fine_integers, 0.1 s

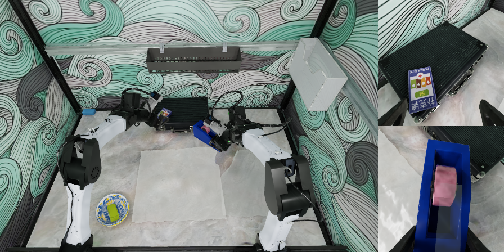R 433 -167 139, 46 43 -78, 77 -63 11, 56. L 576 83 147, 58 -59 -56, -71 -71 1, 92. Camera -131 -61 896, 65 1 -76, 0 -100 -1
43286,-16732,13902,-25020,-12542,-9486,5605,57578,8327,14662,23078,-9471,12127,9216

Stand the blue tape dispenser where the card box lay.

42895,-13014,14590,-21904,-14228,-9439,1545,53786,8019,14902,21904,-11205,11173,9300
